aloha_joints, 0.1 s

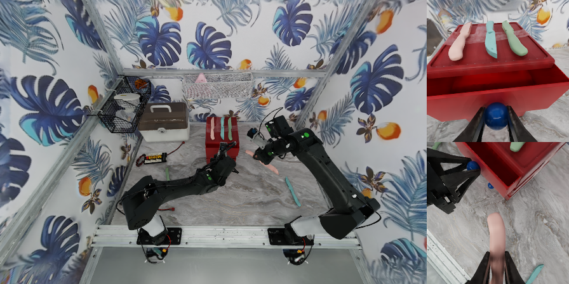R joints 27 82 96 -76 -10 -18, 273 -136 274, 33 35 -88, 73 -69 0, 16. L joints -57 91 56 8 -46 -20, 336 11 196, 94 -12 -32, -13 -99 -2, 28. Camera -127 56 862, 63 0 -77, 0 -100 0
[-0.989, 1.587, 0.972, 0.142, -0.803, -0.345, 0.30, 0.471, 1.434, 1.674, -1.331, -0.168, -0.312, 0.18]

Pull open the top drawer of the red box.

[-1.091, 1.501, 0.901, 0.065, -0.879, -0.422, 0.00, 0.471, 1.434, 1.674, -1.331, -0.168, -0.312, 0.00]
